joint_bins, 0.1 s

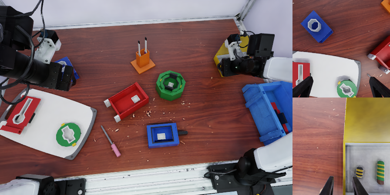R joints -13 98 50 -4 -12 -14, 412 -356 44, 63 7 -78, 10 -99 -1, 29. L joints -10 79 74 -62 1 5, 309 249 187, 37 -7 -92, -26 -97 -3, 95. Camera 10 11 617, 44 -5 -90, -9 -100 0

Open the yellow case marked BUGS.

128 129 127 130 129 128 79 128 128 128 128 128 128 255
